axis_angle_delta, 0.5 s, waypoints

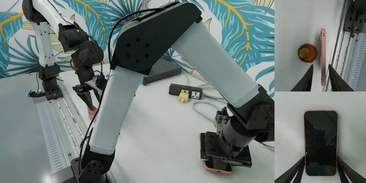R 328 -431 18, 22 26 -94, 71 -70 -3, 74. L 103 -74 85, 7 -39 -92, -98 -21 1, 38. Camera -59 -598 432, 48 74 -48, 84 -54 0

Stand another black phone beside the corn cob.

right position: -0.2 2.5 6.0; rotation: 0.95 -0.07 -0.30 6.4; gripper: 3.3
left position: 1.4 0.3 5.0; rotation: -0.29 0.34 0.89 7.3; gripper: 3.8
